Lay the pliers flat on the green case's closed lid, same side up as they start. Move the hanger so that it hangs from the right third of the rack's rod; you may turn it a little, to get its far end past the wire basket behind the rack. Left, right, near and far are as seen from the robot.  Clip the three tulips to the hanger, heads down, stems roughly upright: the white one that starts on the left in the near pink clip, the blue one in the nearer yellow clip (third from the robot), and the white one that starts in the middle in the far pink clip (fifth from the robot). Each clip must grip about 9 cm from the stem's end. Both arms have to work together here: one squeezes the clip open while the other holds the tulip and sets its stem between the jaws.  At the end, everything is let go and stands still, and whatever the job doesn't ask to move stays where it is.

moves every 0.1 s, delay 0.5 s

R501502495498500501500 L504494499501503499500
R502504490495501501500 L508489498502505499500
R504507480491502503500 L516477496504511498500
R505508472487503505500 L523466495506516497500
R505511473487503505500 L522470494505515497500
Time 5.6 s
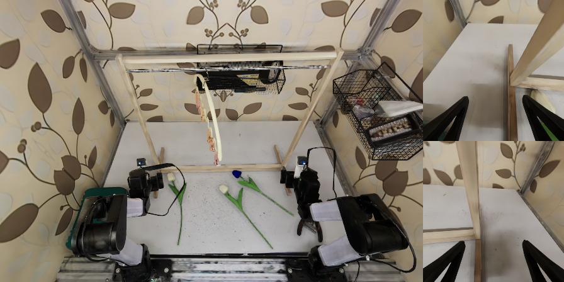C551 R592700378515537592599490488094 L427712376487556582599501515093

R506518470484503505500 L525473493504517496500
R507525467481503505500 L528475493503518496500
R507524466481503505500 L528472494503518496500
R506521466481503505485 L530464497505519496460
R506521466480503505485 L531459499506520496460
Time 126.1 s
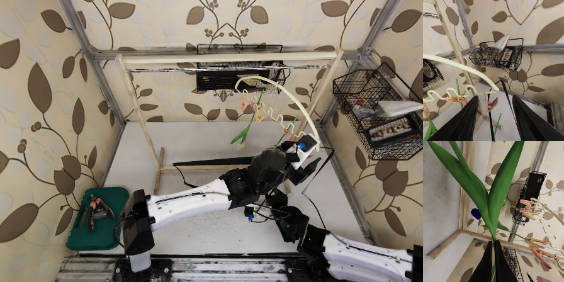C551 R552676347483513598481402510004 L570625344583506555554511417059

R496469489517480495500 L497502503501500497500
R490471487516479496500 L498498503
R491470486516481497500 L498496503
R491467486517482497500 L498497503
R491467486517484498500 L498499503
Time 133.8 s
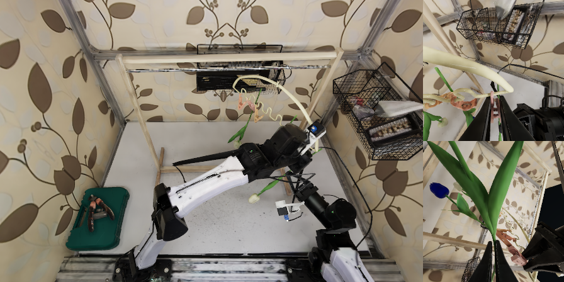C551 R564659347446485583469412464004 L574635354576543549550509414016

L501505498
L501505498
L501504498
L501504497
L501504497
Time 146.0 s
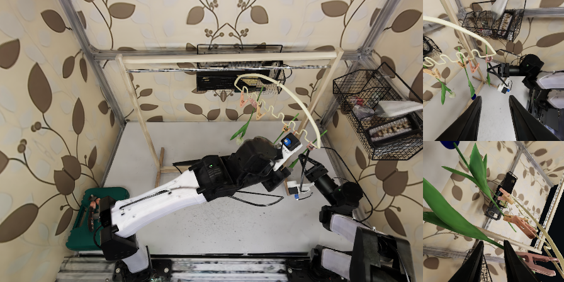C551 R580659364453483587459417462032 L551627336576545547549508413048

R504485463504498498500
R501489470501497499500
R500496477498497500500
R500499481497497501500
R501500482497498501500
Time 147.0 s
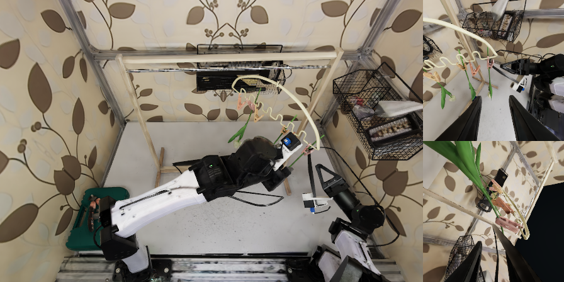C551 R587650348453477586456422455037 L551627336576544547549508413048

R500497489
R500497490
R499499493
R499500496
R500501498
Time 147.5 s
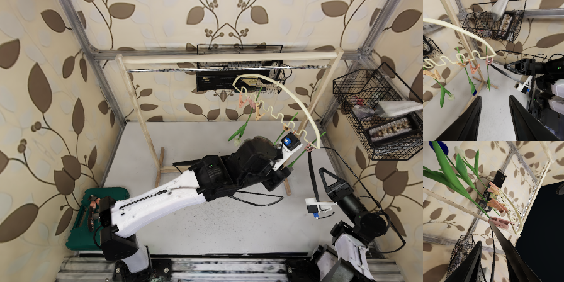C551 R588650343453478585457421456037 L551627336576544547549508413048

R501502499
R501502499
R501502499
hold
hold
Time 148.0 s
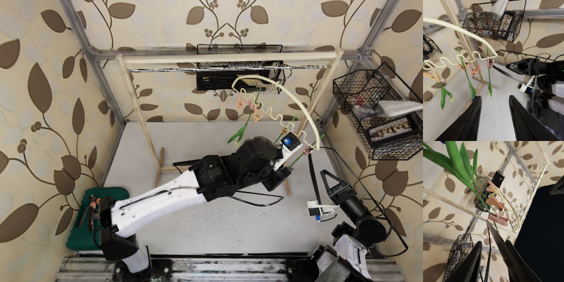C551 R588648341452478585456422455037 L551627336576544547549508413048

hold
hold
hold
hold
hold
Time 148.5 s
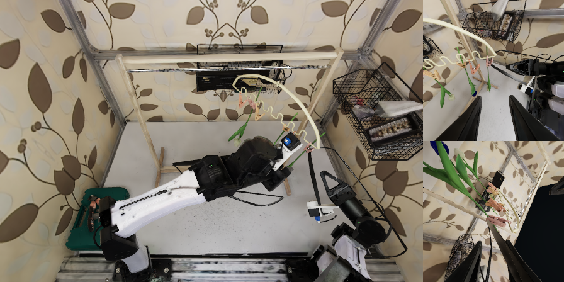C551 R588649341452478585457422456037 L551627336576544547549508413048

hold
hold
hold
hold
hold
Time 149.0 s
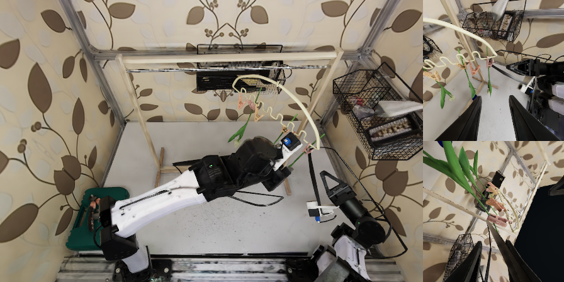C551 R587649340452478585456422455037 L551627336576544547549508413048

hold
hold
hold
hold
hold
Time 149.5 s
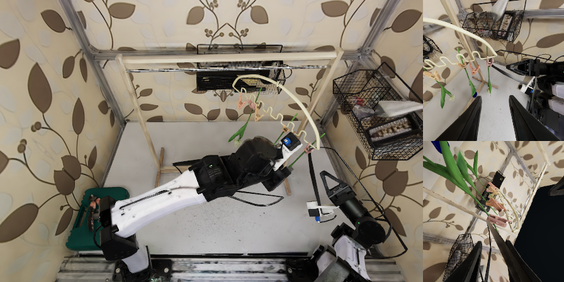C551 R587649340452478585456422455037 L551627336576544547549508413048

hold
hold
hold
hold
hold
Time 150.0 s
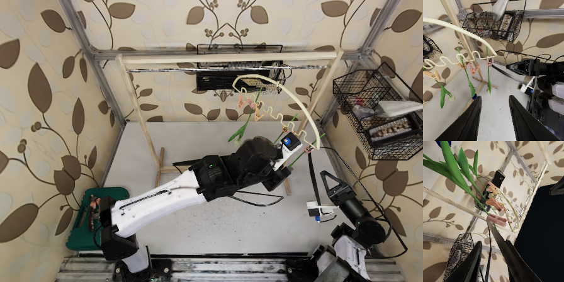C551 R588649341453478585456422455037 L551627336576544547549508413048

hold
hold
hold
hold
hold
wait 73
done
